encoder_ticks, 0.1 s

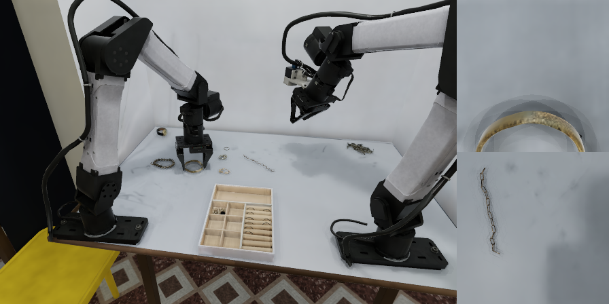R joints 26 79 68 -50 -5 -9, 296 -147 178, 39 29 -87, 60 -80 0, 40. L joints -30 108 67 -51 -1 -51, 274 154 16, -1 4 -100, 36 -93 -4, 59. Camera -425 -21 467, 87 9 -49, 10 -100 0
2348,2951,2817,1480,1991,1946,40,1702,3273,2805,1467,2036,1467,59

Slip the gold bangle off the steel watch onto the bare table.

2348,2951,2817,1480,1991,1946,40,1706,3281,2815,1473,2057,1483,54
